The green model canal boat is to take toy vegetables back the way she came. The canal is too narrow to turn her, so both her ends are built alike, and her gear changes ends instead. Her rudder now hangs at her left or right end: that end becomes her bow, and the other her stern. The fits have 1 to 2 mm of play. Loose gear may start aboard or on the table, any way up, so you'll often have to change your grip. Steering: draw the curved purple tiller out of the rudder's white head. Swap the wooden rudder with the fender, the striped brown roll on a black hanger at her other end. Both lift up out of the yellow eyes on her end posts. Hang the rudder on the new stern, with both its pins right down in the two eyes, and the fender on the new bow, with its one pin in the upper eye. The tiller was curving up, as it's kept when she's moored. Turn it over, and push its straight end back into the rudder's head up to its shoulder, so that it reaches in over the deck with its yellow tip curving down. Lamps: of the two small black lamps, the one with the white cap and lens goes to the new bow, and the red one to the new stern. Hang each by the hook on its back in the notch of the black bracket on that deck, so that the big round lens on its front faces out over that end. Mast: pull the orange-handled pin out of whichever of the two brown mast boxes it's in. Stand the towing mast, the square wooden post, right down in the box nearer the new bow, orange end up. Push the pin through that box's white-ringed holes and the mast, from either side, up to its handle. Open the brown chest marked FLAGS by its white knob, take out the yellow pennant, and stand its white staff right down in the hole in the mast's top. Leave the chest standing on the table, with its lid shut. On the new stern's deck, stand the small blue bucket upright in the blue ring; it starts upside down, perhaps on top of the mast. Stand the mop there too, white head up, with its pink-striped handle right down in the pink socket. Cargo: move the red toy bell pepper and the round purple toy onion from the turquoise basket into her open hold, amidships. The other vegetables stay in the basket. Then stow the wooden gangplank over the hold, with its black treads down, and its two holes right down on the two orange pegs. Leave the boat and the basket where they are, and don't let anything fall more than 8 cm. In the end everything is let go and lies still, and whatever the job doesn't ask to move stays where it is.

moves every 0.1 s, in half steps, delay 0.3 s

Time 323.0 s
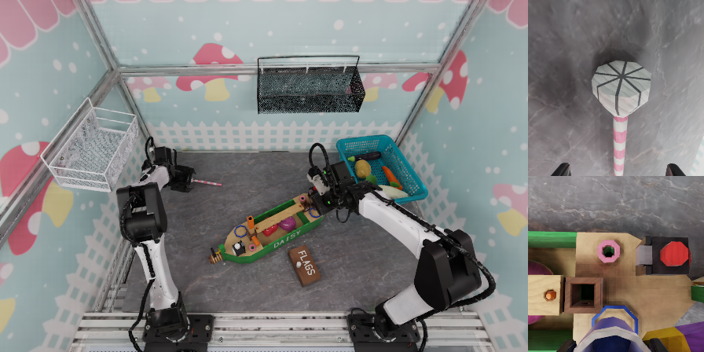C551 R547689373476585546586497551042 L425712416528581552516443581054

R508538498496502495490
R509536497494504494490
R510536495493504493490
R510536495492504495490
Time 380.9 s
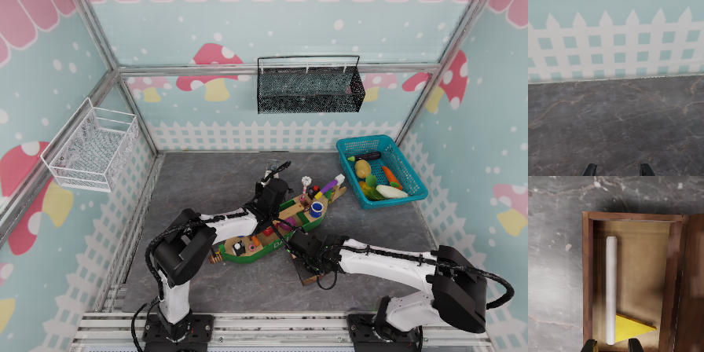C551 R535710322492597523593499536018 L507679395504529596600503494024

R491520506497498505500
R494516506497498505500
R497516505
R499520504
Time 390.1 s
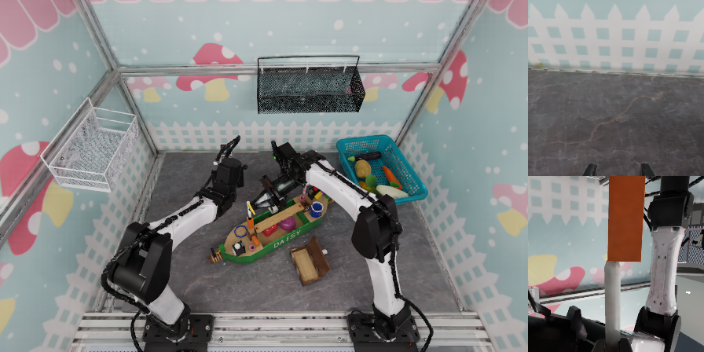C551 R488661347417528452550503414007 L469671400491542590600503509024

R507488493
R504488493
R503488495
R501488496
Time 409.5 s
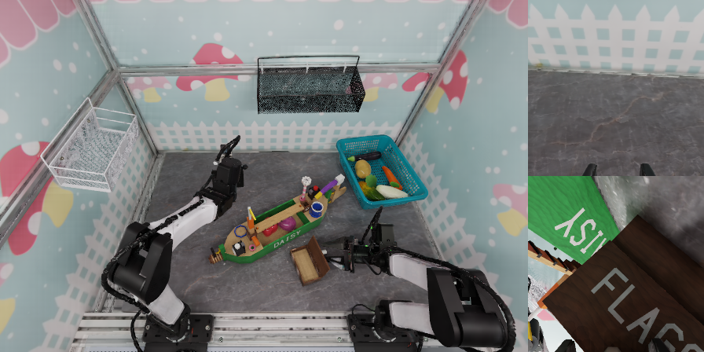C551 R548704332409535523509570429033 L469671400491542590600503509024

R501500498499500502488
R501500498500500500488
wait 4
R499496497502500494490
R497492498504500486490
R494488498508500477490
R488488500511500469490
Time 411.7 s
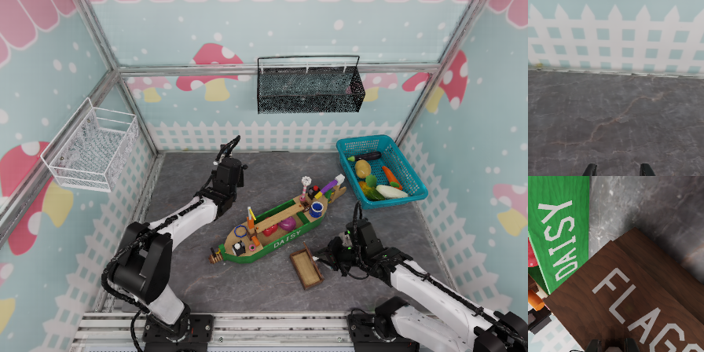C551 R541702327439574529552565445014 L469671400490542590600503509024

R494500517517516459490
R494502517517516459490
R496504517517516459490
R496506517517516459490
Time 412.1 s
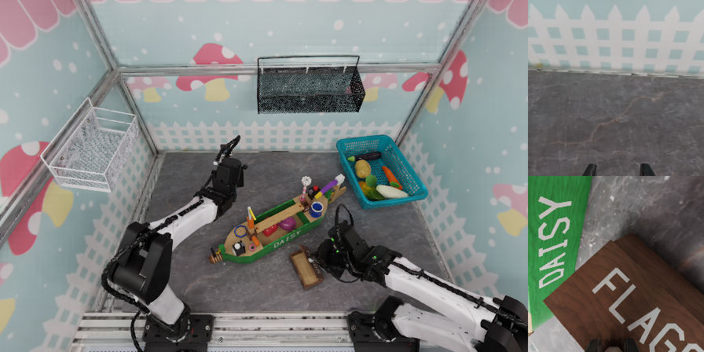C551 R538703326455582535566557451014 L469671400490542590600503509024

R497508515518516457490
R500510514520516458490
R504512512521516457490
R505514510521516457490
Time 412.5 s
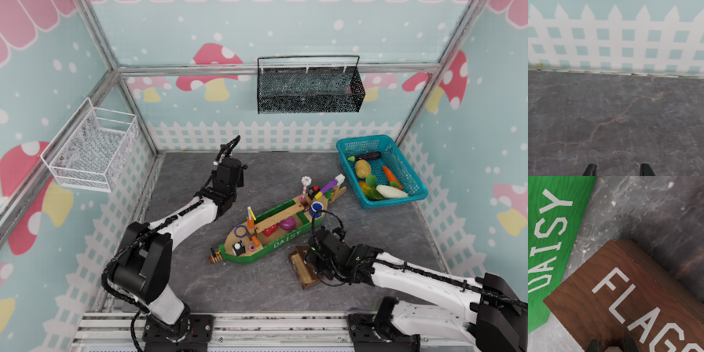C551 R536704326470586540575548454014 L469671400490542590600503509024

R507516512519514455490
R507516512519514455490
R510518511519514455490
R512520508521512454490
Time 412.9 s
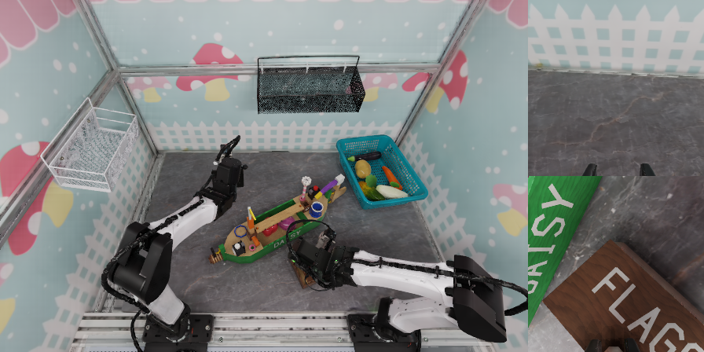C551 R533706326490587548584533458014 L469671400490542590600503509024

R514520507521512454490
R516522505521510457490
R519516508516510468490
R519516508515510469490
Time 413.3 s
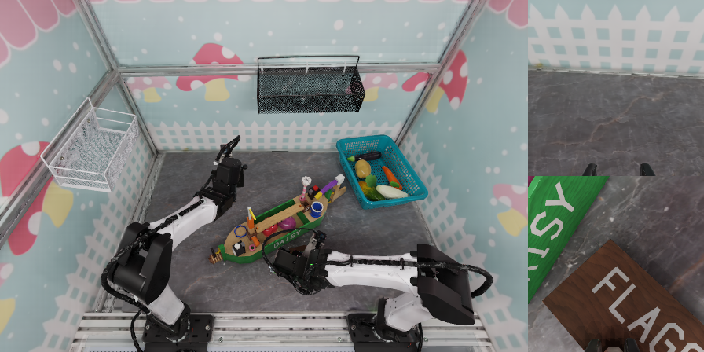C551 R531707326506584554589520459014 L469671400490542590600503509024

R519518508516510468490
R516520508518510464490
R517520506517508466490
R517516506516508472490
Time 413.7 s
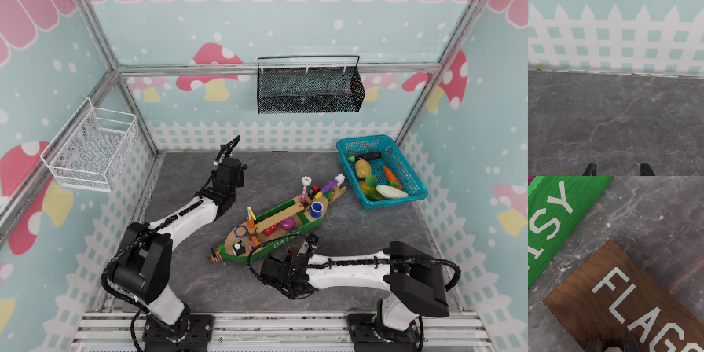C551 R530709326518579558591510459014 L469671400490542590600503509024

R518514505514508475490
R517512504511508479490
R517514506511508479490
R519514508511506483490
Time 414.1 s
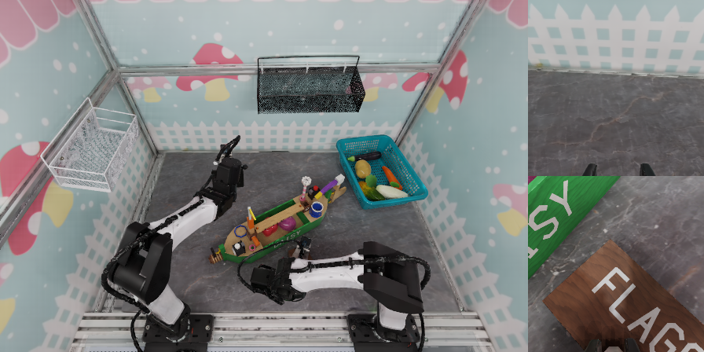C551 R530710326528573562591499459014 L469671400490542590600503509024

R520514506510506485490
R518514505509504487490
R518514505509504487490
R520514506509504487490
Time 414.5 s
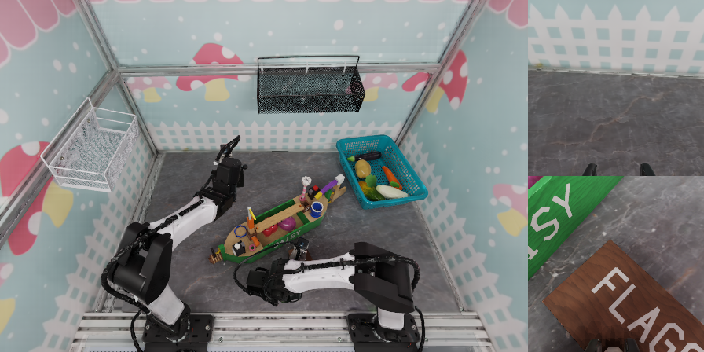C551 R529710326532570563591496458014 L469671400490542590600503509024

R520514506508504488490
R520514506508506488490
R520514506508504488490
R520514506508504488490
R520514506508504488490
R520514506508504488490
R518514505506504487490
R517514504505504489490
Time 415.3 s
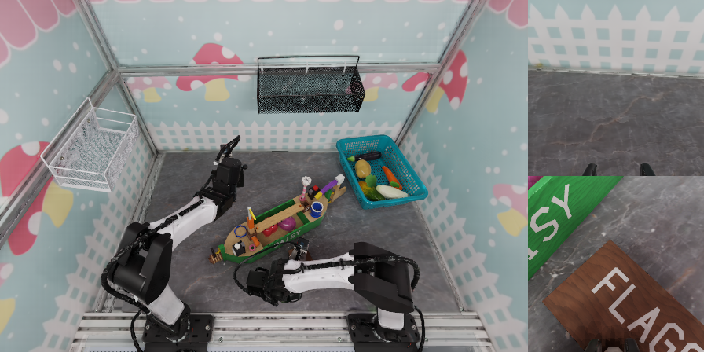C551 R530710326532570564591496458014 L469671400490542590600503509024

R517514504505504489490
R517514504504504491490
R517514504502504489490
R517514504502504489490
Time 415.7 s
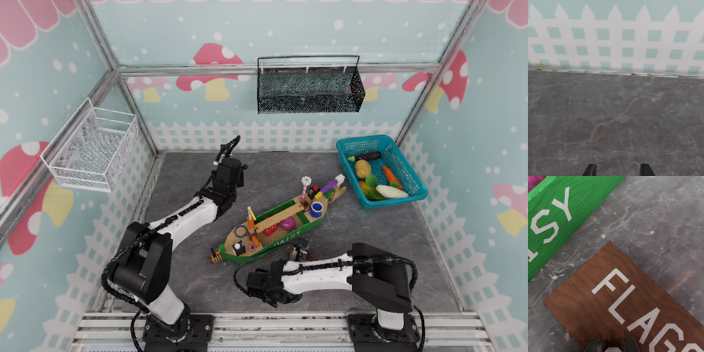C551 R530710326533569565591497458014 L469671400490542590600503509024

R511510502502502494524
R504504501499500497524
R504504501499500497519
R503496502
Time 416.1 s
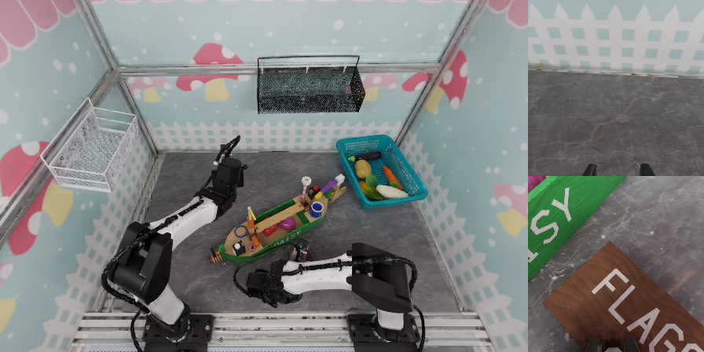C551 R530710326533568565591496458015 L469671400490542590600503509024

R505494503
R505494503
R499482494501500498500
R493470486500500500500
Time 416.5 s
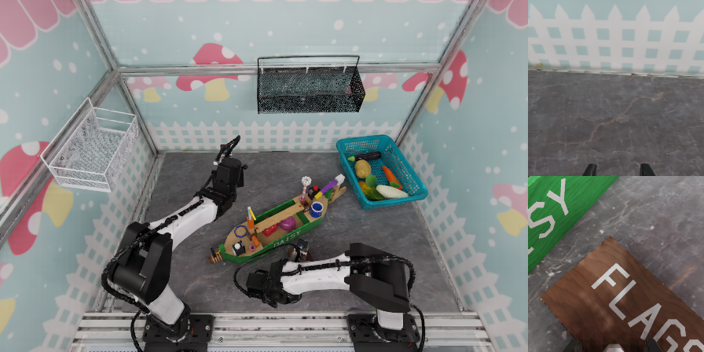C551 R530712325533569564590496457036 L469671400490542590600503509024

R488462475
R484452470
R485454469
R492456471
R496462476
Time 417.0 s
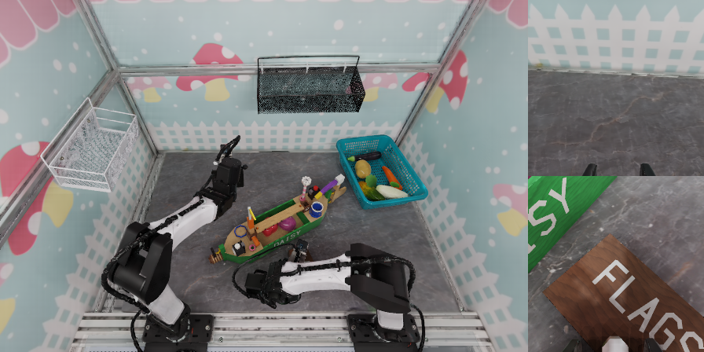C551 R528709323532570563590496458036 L469671400490542590600503509024

R499464480
R502472487
R504478491
R504482493
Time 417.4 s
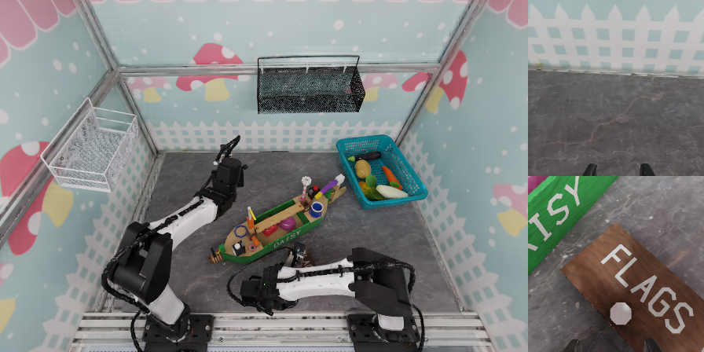C551 R526706320532571563591497458036 L469671400490542590600503509024

R502482494
R501482496
R501482496
R499484497
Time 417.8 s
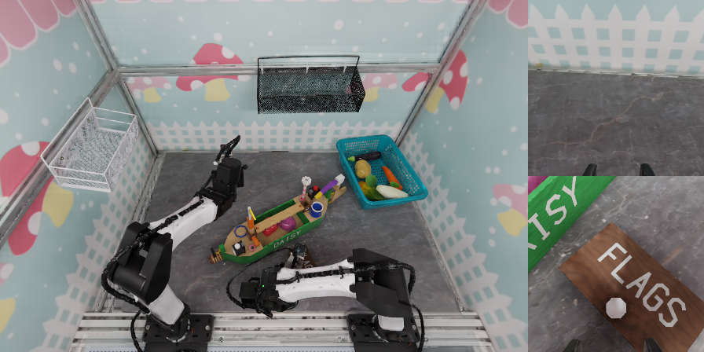C551 R526705319533570563590496457036 L469671400490542590600503509024

R500488500
R502492501
R501494503
R499496502
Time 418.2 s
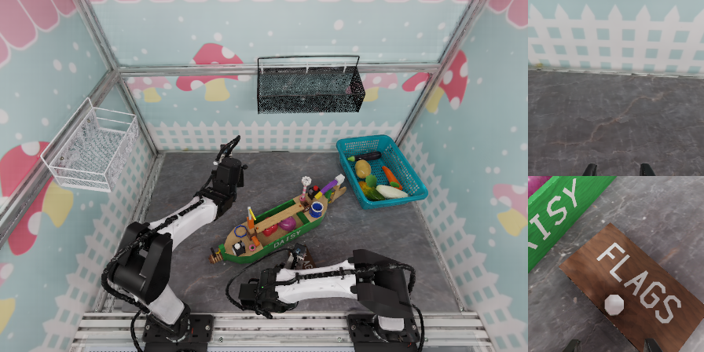C551 R526704318534570563590496457036 L469671400490542590600503509024

R498496503
R496496502
R496496502
R496496502
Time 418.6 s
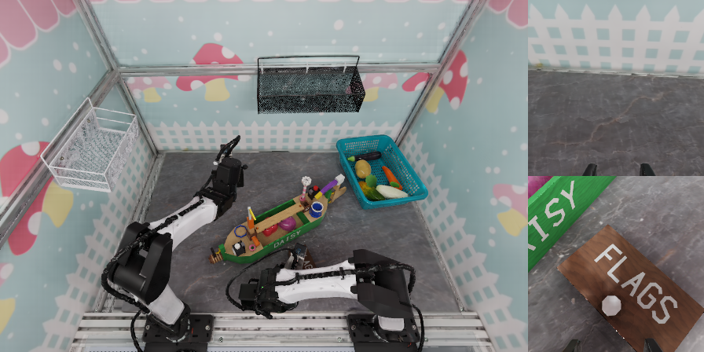C551 R526703318534570563590495457036 L469671400490542590600503509024

hold
hold
hold
hold
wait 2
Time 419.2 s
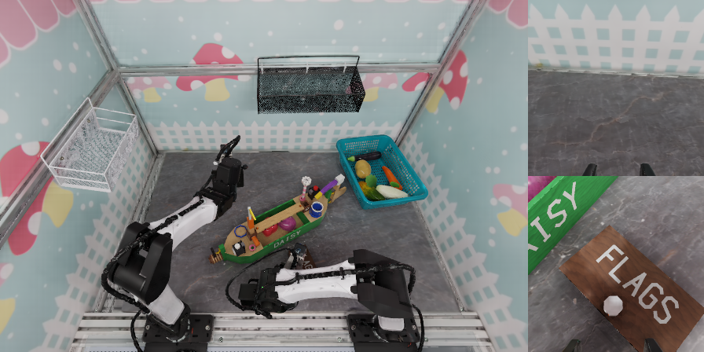C551 R526703318534570563590495457036 L469671400490542590600503509024

hold
hold
hold
hold
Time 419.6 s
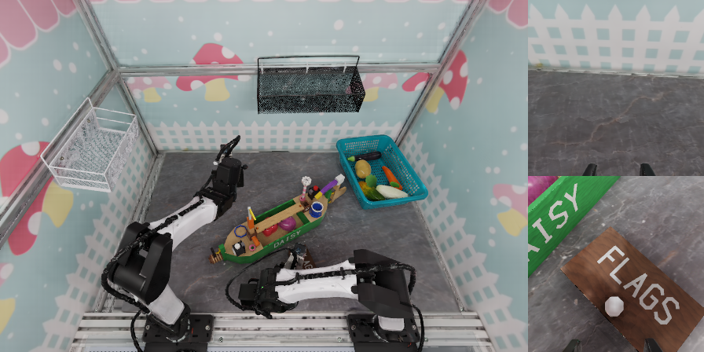C551 R526703318534569564590496457036 L469671400490542590600503509024

hold
hold
hold
hold
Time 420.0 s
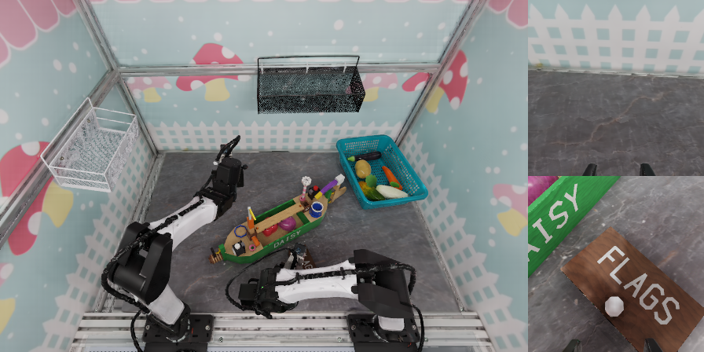C551 R526703318534569564590496457036 L469671400490542590600503509024

done
